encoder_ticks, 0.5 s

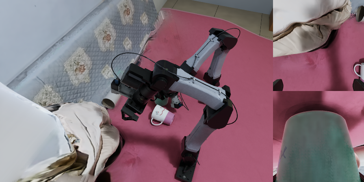R joints 54 89 47 -34 36 -103, 250 -71 96, 60 -17 -78, 42 90 12, 87. L joints 14 79 102 -86 6 11, 275 300 357, 46 1 -89, 2 -100 0, 92. Camera 31 801 1047, 27 -63 -73, -92 -40 0
2668,3056,2586,1666,2457,872,87,2204,2943,3211,1065,2112,2175,92

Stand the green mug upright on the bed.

2673,3061,2540,1707,2495,869,47,2204,2943,3211,1065,2112,2175,92
